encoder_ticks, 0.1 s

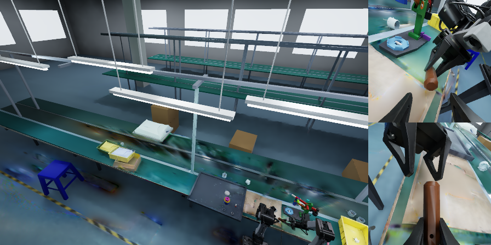R joints -3 94 30 -3 -61 -88, 268 -59 60, 24 87 -43, 93 -8 35, 21. L joints -8 91 21 31 63 17, 255 17 86, 22 -93 -30, -89 -32 32, 56. Camera -861 589 1754, 80 25 -54, 30 -95 0
2009,3115,2390,2014,1348,1052,21,1956,3082,2284,2404,2768,2236,56

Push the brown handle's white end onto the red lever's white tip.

2009,3115,2390,2014,1348,1052,0,1940,3094,2285,2442,2753,2221,56
